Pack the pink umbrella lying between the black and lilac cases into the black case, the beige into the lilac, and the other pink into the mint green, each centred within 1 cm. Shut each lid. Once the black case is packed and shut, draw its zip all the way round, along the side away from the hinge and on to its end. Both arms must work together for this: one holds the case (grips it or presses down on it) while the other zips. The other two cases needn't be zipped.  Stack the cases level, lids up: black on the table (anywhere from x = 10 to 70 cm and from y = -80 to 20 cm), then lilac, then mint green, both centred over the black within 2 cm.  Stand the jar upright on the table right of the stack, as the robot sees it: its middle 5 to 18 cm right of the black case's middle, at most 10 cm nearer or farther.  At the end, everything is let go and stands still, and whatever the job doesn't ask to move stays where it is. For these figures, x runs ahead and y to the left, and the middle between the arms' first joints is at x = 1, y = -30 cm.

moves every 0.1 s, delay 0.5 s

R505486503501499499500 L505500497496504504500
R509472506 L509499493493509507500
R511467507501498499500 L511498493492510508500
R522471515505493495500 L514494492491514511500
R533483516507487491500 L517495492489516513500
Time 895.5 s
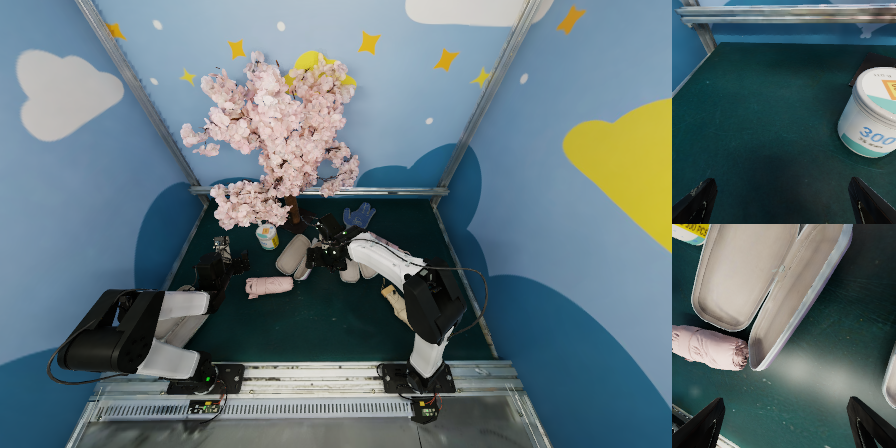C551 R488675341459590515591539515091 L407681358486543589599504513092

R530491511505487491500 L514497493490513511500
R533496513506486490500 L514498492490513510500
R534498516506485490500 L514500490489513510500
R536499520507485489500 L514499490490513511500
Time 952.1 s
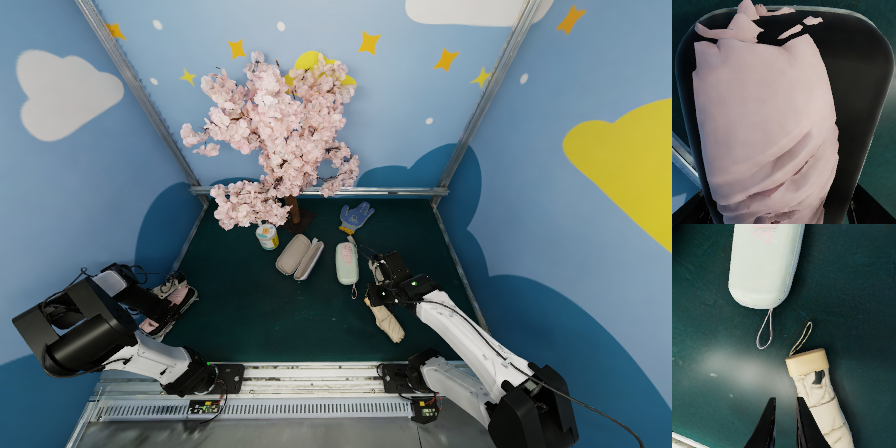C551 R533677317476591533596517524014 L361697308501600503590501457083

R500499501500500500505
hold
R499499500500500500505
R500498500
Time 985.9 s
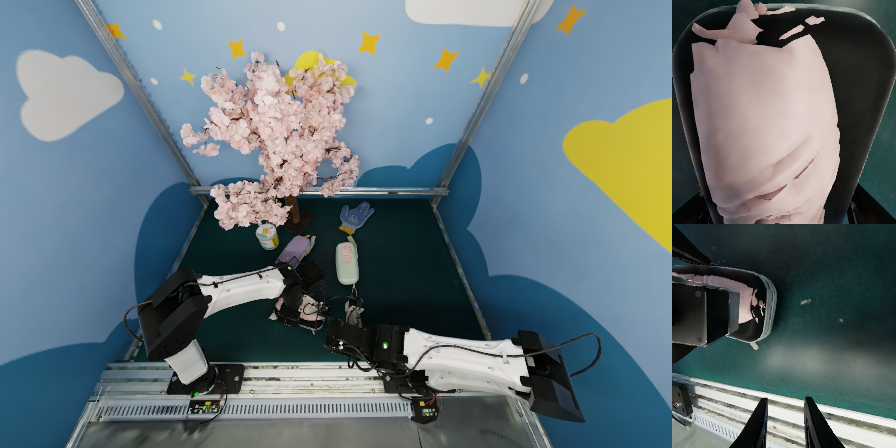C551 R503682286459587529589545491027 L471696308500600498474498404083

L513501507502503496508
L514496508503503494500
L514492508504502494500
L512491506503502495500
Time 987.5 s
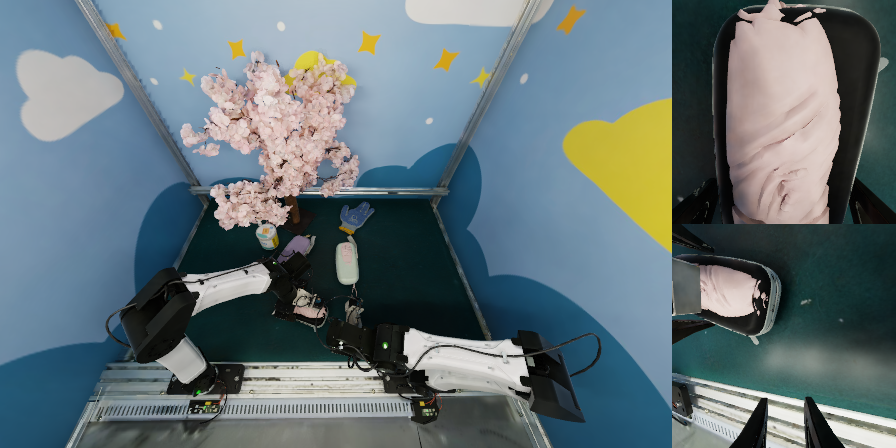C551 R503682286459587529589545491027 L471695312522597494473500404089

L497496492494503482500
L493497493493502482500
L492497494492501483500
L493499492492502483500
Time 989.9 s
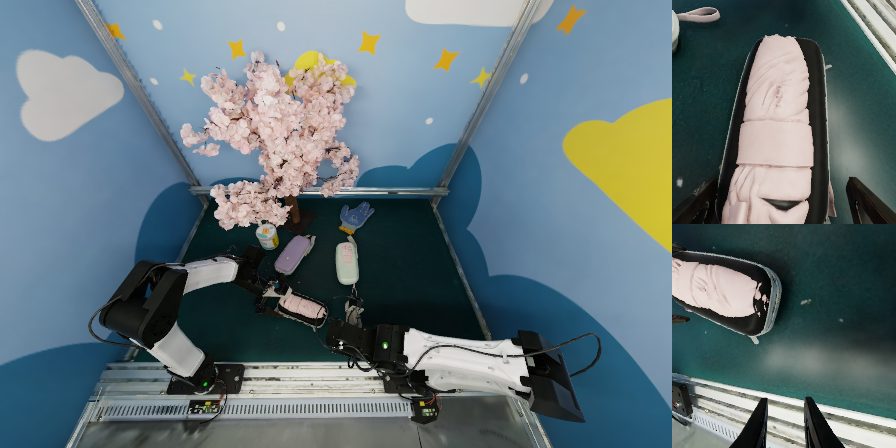C551 R503682286459587529589545491027 L462692314571567478470501404089

L500507504500503501500
L499511506500504500500
L499512508501505500500
L500507509503505500500
L501501509504504499500
L501498509505503499500
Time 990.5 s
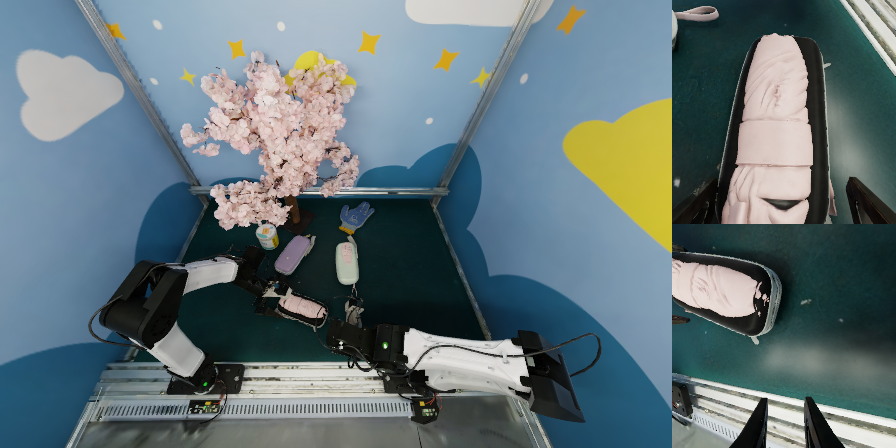C551 R503682286459587529589545491027 L462693314571567478470500404089

L501499508504502499500
L501499509504501499460
L501499509504501499460
L501500508504501499460
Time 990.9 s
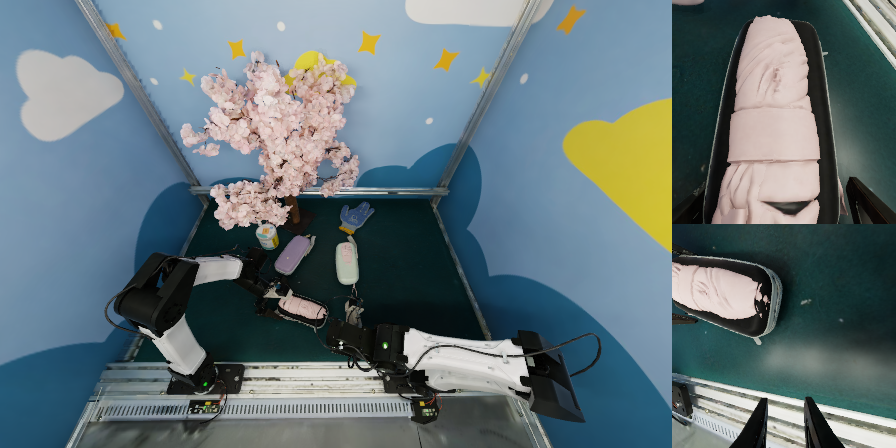C551 R503682286459587529589545491027 L462696313570567473468496405089

L501500507503501500460
L501500507503500500460
L500500506
L500500504
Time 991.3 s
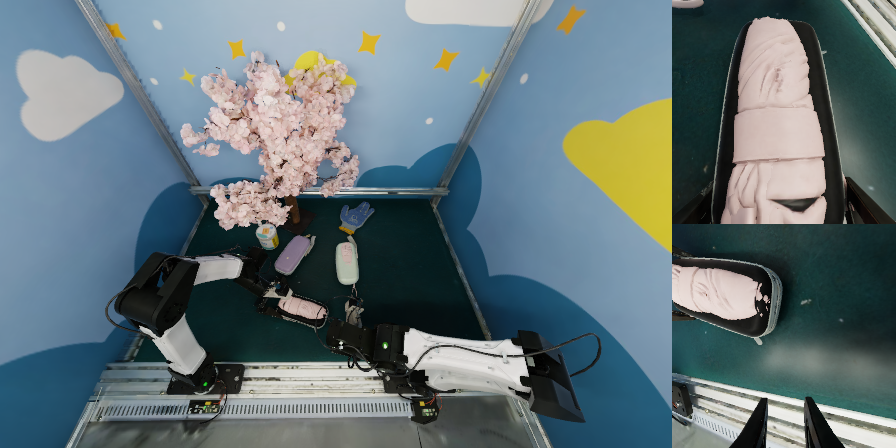C551 R503682286459587529589545491027 L462696314569567473466497406080

L500500503
L500500503
L505495501
L509490498501499500490
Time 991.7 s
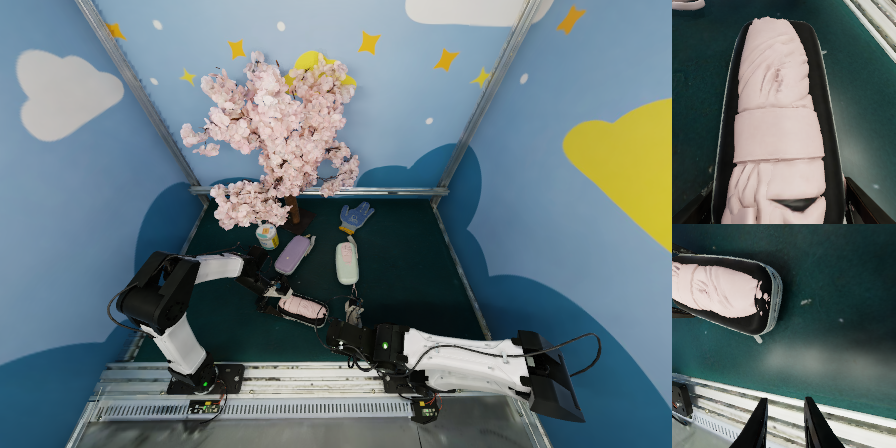C551 R503682286459587529589545491027 L462696314569567473465498406080

L514490496501498500490
L518491494502497500490
L520492489
L520494485498497499490
L520494486497497498490
L520494486497497498490
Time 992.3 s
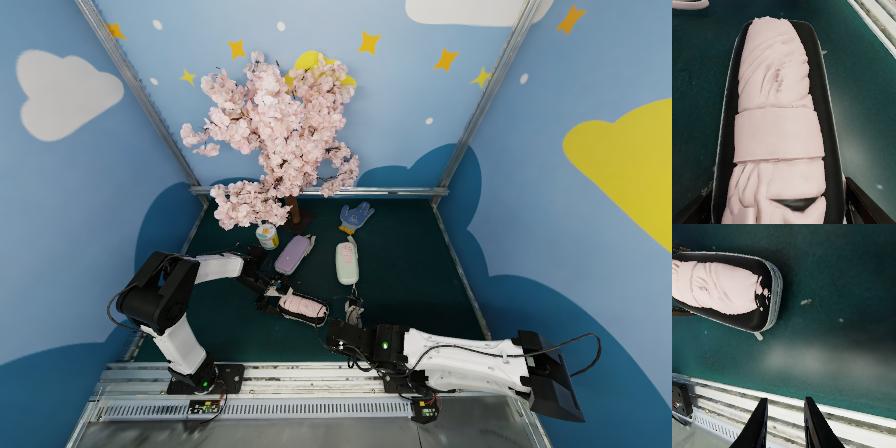C551 R503682286459587529589545491027 L462696315569567474467499406080

L516494488498498498490
L513496489498498498490
L511498490
L509498490
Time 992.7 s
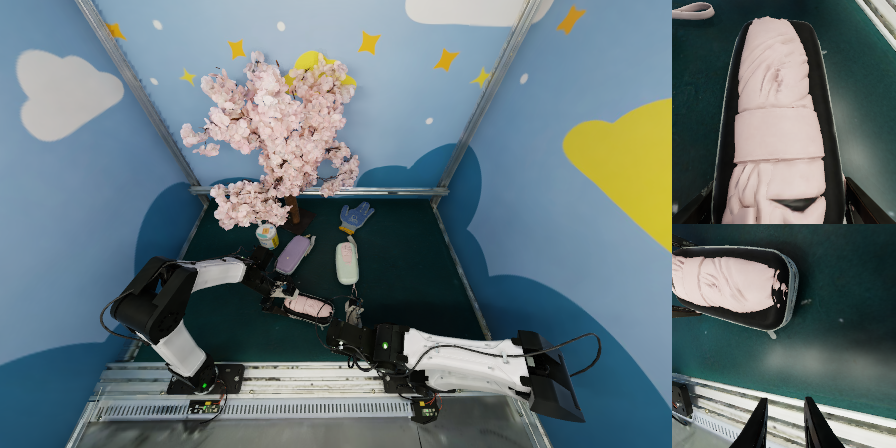C551 R503682286459587529589545491027 L467695315569569478469501405080

L507500491
L504503491
L503506491497501499490
L503508491496501500490
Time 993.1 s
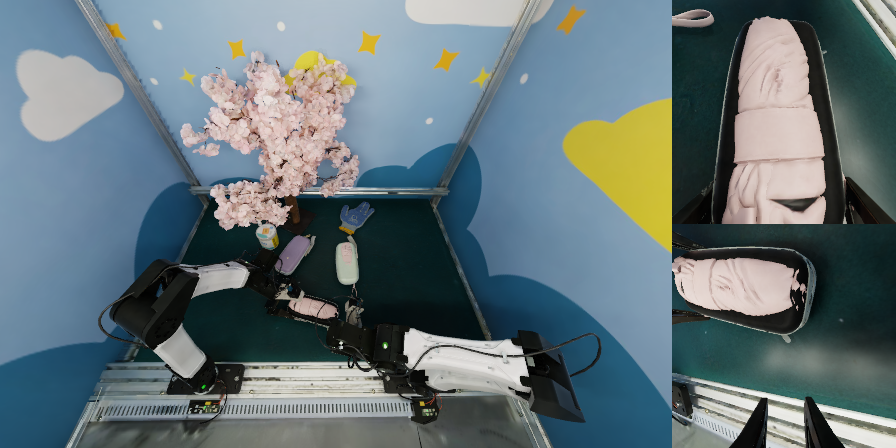C551 R503682286459587529589545491027 L471695313570569479471500404080

L502509490495501501490
L501508490495501501490
L501507490496501502490
L501507490496501502490
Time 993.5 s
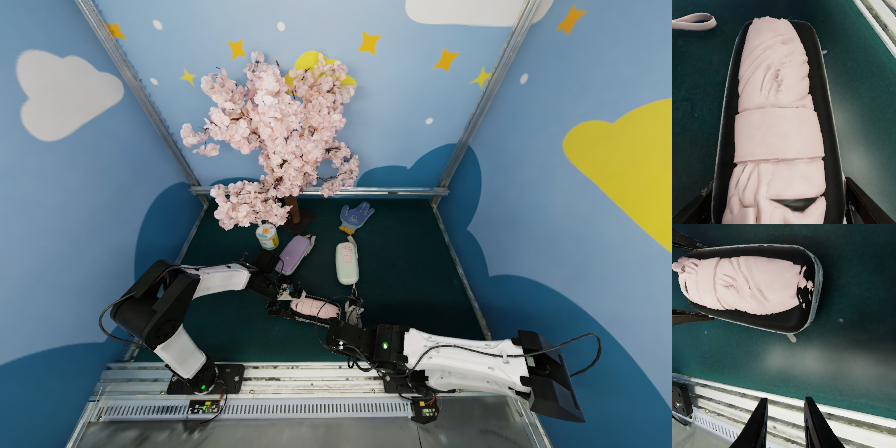C551 R503682286459587529589545491027 L472696313571568480472501404080

L501507490496501501490
L501507490497501501490
L500507490497502501490
L500506491497502502490
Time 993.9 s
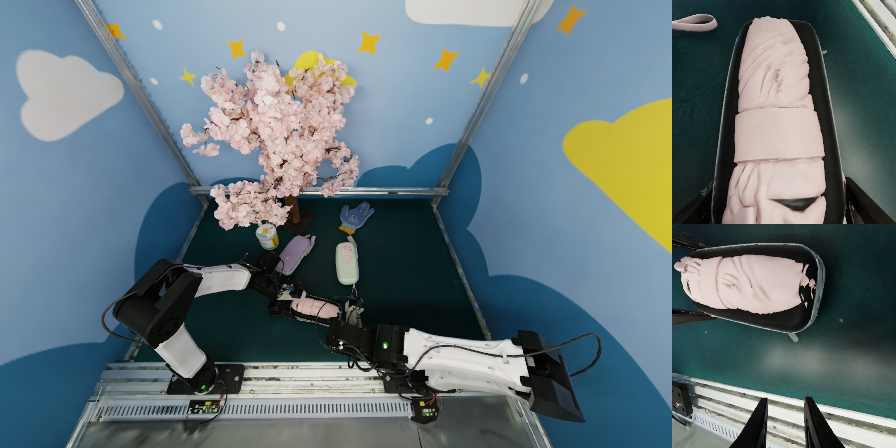C551 R503682286459587529589545491027 L473696313571567479472500404080

L500507491498502502490
L500507494498501502490
L500506497
L500506500498500502490
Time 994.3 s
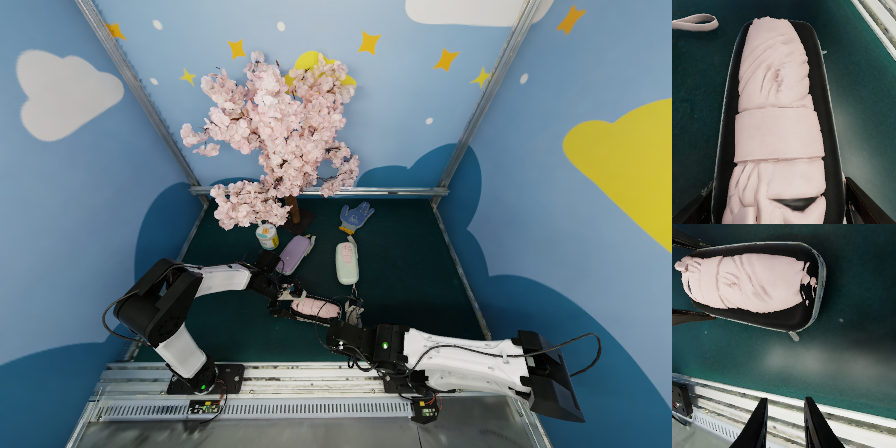C551 R503682286459587529589545491027 L473696313572567479473499404080

L500506500
L499506499
L499506499
L499506499
L499506499
L499506499
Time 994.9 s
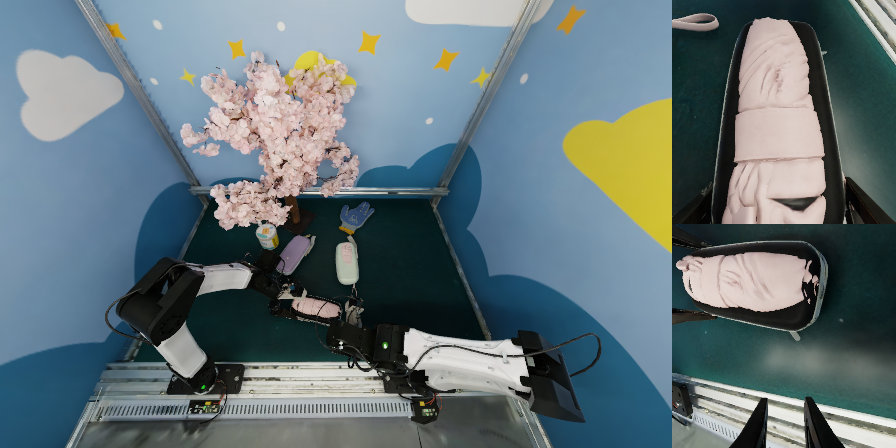C551 R503682286459587529589545491027 L473696313572566478473497404080

L499506499
L499506499
L499506499
R498505504 L499506499
R495509508 L499506499
R493514511499500499500 L499506499
R493518512 L499506499
R495514507 L499506499
R495512506498498499500 L499506499
R496513505 L499506499
R497515506498499498500 L499506499
